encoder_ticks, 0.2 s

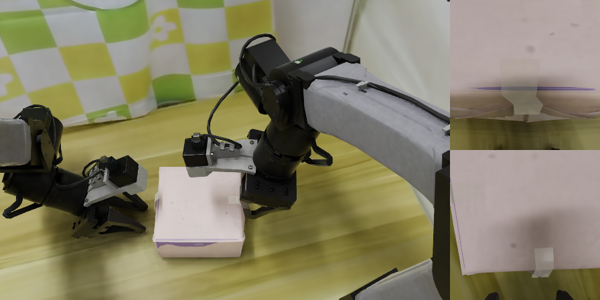R joints 14 76 53 -60 -14 -56, 215 -130 88, 3 27 -96, 94 -33 -6, 40. L joints -13 114 61 -41 54 94, 267 32 18, -23 -77 -60, -96 27 4, 36. Camera -125 0 726, 55 -15 -82, -26 -97 0
2202,2918,2652,1362,1889,1408,40,1901,3343,2737,1580,2664,3114,36

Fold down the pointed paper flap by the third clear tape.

2131,2876,2567,1494,1708,1325,40,1911,3271,2784,1469,2677,3127,36
